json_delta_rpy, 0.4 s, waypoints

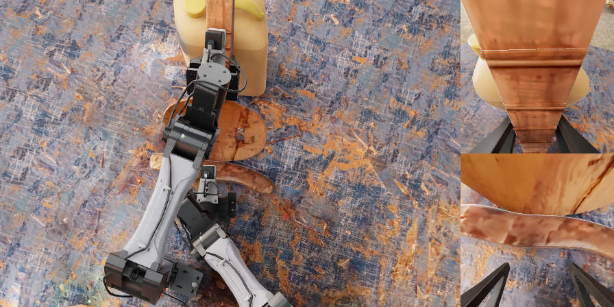R 233 147 36, 49 17 -85, 35 -94 1, 92. L 493 219 295, 82 18 -55, 25 -97 5, 51. Camera 212 78 1137, 12 5 -99, 38 -92 0

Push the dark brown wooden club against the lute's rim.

{"right": {"position": {"x": 4.8, "y": 2.0, "z": -1.7}, "rotation": {"roll": 0.2, "pitch": 0.2, "yaw": 0.0}, "grip": 0.99}, "left": {"position": {"x": -3.5, "y": -0.5, "z": 0.1}, "rotation": {"roll": 0.1, "pitch": 0.0, "yaw": -0.1}, "grip": 0.11}}
